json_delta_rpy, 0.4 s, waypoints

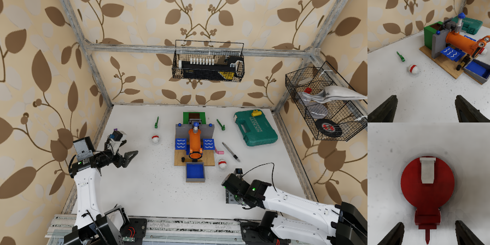R 142 -194 33, 33 -2 -95, -2 -100 1, 67. L 273 291 216, 70 -58 -41, -64 -76 -1, 79. Camera -128 51 879, 64 1 -77, 3 -100 1

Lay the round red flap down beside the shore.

{"right": {"position": {"x": 11.1, "y": 3.5, "z": -16.1}, "rotation": {"roll": 0.8, "pitch": -0.5, "yaw": -0.1}}}
